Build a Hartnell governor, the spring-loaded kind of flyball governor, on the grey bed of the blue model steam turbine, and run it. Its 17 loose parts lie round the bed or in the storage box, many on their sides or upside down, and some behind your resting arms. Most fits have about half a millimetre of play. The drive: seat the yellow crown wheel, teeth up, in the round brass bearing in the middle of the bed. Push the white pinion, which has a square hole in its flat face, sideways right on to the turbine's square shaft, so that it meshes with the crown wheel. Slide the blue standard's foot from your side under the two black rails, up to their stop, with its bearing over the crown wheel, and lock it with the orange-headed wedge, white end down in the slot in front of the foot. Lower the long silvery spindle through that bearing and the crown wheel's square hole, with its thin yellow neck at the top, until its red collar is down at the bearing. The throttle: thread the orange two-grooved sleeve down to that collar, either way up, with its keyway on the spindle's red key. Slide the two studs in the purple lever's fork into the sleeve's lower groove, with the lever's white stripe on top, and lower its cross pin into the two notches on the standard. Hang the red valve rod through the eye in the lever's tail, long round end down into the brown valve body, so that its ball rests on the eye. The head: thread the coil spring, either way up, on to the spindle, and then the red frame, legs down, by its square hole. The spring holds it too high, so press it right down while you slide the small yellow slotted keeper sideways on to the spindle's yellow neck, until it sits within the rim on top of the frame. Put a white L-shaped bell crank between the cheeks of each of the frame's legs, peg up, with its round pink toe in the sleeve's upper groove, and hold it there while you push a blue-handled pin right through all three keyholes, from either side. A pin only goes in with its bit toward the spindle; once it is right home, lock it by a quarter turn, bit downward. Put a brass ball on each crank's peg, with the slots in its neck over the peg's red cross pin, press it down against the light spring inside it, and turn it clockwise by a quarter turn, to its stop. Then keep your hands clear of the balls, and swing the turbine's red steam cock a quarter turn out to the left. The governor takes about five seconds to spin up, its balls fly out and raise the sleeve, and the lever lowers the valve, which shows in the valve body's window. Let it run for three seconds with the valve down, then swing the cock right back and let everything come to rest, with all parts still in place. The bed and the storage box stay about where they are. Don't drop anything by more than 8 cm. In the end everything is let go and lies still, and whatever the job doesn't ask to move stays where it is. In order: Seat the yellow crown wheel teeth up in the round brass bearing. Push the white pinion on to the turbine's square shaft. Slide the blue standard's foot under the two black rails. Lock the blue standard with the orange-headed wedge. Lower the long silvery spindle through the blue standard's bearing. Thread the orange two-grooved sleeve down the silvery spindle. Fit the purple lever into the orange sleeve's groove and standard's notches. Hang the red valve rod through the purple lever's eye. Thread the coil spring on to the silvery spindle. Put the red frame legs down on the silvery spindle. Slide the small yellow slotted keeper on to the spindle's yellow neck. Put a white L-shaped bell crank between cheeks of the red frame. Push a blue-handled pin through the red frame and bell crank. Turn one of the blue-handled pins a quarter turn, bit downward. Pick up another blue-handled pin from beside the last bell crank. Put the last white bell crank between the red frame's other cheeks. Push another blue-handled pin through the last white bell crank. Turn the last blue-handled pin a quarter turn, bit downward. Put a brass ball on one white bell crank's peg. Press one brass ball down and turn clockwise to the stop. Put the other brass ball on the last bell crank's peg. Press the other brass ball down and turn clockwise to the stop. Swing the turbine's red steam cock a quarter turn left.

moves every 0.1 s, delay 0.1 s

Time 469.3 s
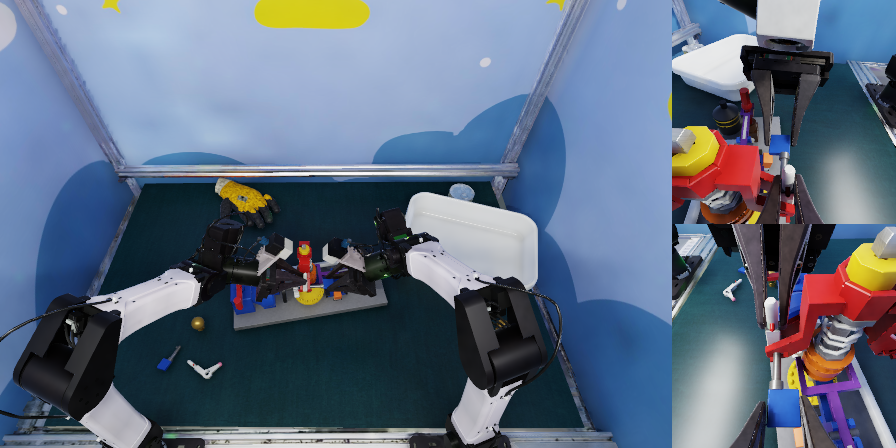C550 R496686363415552496496500600023 L484679361594534505508493401010

R502499499506500501490
R501499498506500500490
R501499498507500500490
R501498499508500500490
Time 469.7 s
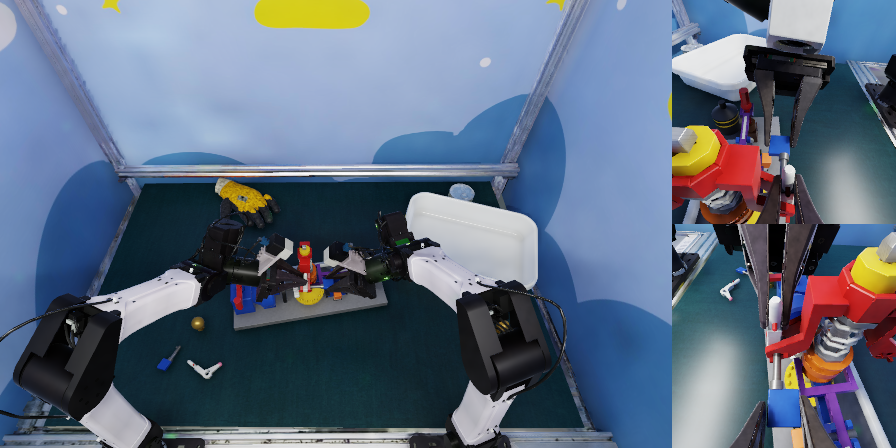C550 R496687362414551499496495600023 L484679360594534505508492401010

R501498499507500499490
R504498501506502499490 L497500502
R506498501506502498490 L497500502
R506498501505502498490 L497500502
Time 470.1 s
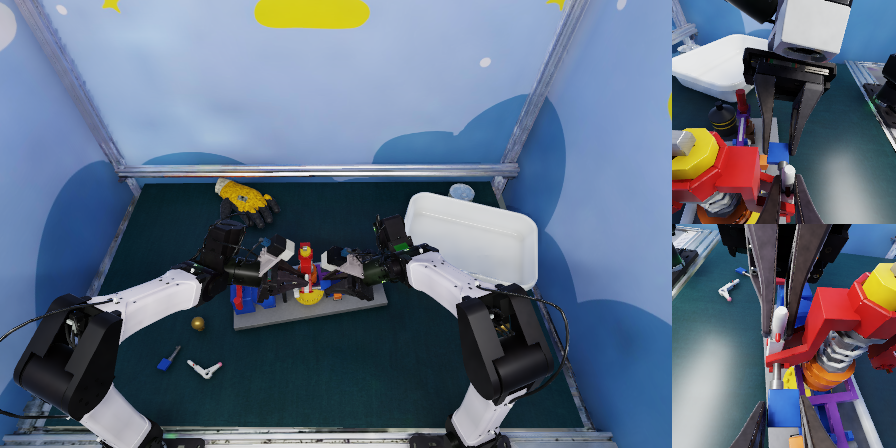C550 R494687362413549500494489599023 L485679360594534504507492401010

R506498501504502498490 L497500502
R506498501504502498490 L498500502
R506498502503502498490 L498500501
R506498502503502498490
